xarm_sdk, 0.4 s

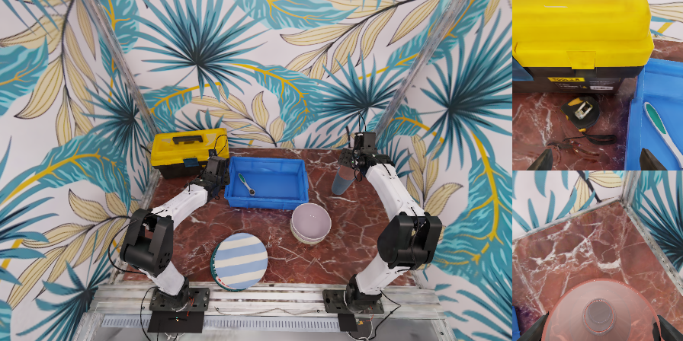R 474 -362 223, 64 -30 -71, -42 -91 0, 82. L 453 215 152, 77 12 -62, 14 -99 -1, 66. Camera -105 49 886, 62 -1 -79, 1 -100 1
right.set_servo_cartesian([473.9, -362.4, 223.5, 179.7, -45.2, -24.9])
right.set_gripper_position(747)
left.set_servo_cartesian([453.0, 215.3, 152.5, -178.9, -51.4, 7.4])
left.set_gripper_position(597)

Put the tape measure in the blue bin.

right.set_servo_cartesian([473.2, -364.4, 193.7, 179.5, -44.8, -24.7])
right.set_gripper_position(377)
left.set_servo_cartesian([459.3, 260.2, 116.5, -180.0, -59.3, -4.5])
left.set_gripper_position(733)
